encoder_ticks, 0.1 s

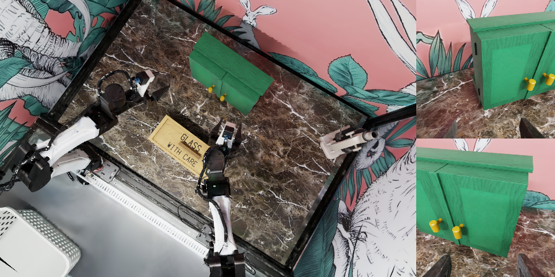R joints 38 83 47 20 23 7, 388 -86 220, 94 23 -26, 24 -97 -1, 59. L joints -10 70 37 19 10 3, 389 199 224, 90 -36 -25, -37 -93 0, 59. Camera 203 -116 1229, 10 7 -99, 53 -85 0
2484,2990,2578,2279,2307,2129,59,1931,2845,2470,2262,2164,2085,59

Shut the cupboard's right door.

done
